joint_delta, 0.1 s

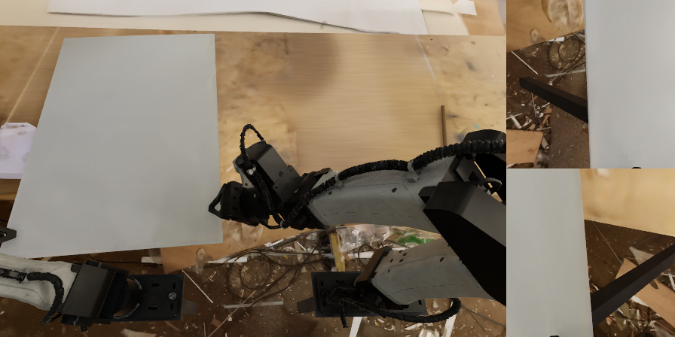R joints 49 86 26 9 -21 59, 165 54 34, 11 68 -73, 1 -73 -68, 44. L joints 78 127 86 -86 21 79, 112 478 42, 23 -62 -75, 2 -77 64, 44. Camera -41 4 618, 46 -3 -89, -2 -100 2

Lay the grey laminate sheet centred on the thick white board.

R502491496519489506501 L504501500483505495499
